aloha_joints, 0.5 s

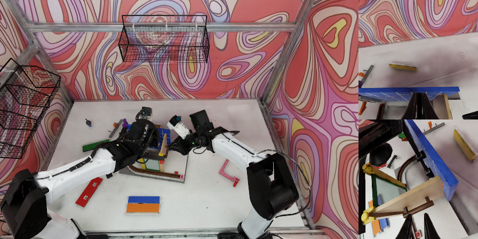R joints 26 96 66 -23 -36 -11, 334 -34 150, 19 75 -63, 79 -50 -35, 14. L joints -44 89 65 -9 -29 -17, 376 50 216, 86 -15 -49, -18 -98 -1, 6. Camera -120 -59 872, 64 -1 -77, -1 -100 0
[-0.772, 1.558, 1.131, -0.165, -0.501, -0.299, 0.07, 0.462, 1.678, 1.157, -0.404, -0.631, -0.184, 0.16]

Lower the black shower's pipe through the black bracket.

[-0.779, 1.570, 1.110, -0.133, -0.515, -0.306, 0.00, 0.462, 1.678, 1.157, -0.404, -0.631, -0.184, 0.16]
